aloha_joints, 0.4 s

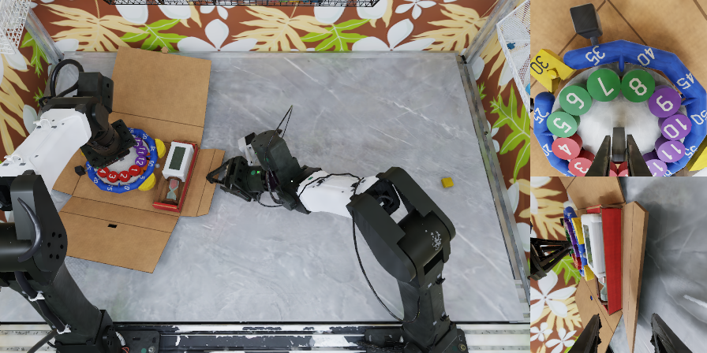R joints 40 122 68 17 -32 66, 347 99 50, 17 84 -51, -9 -50 -86, 47. L joints 2 111 83 -50 -5 -33, 408 329 66, 19 10 -98, 57 -82 3, 11. Camera -4 -2 854, 41 -1 -91, -1 -100 0
[0.028, 1.945, 1.447, -0.875, -0.095, -0.575, 0.12, 0.690, 2.123, 1.184, 0.300, -0.562, 1.154, 0.50]

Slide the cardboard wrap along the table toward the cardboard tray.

[0.033, 1.986, 1.392, -0.813, -0.095, -0.570, 0.00, 0.699, 2.178, 1.241, 0.288, -0.543, 1.169, 0.49]
